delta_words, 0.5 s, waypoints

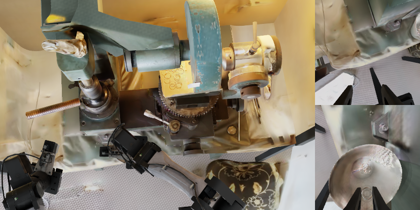R -82 1294 198, -22 94 25, 3 -25 97, 18. L -319 1206 120, 10 91 39, 97 0 -25, 45. Camera 1367, 0 97 26, 100 0 0

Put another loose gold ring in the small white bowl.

R left 20 up 23 away 21 tipaway 5 tipleft 4 close 4 L right 1 tipaway 0 close 1
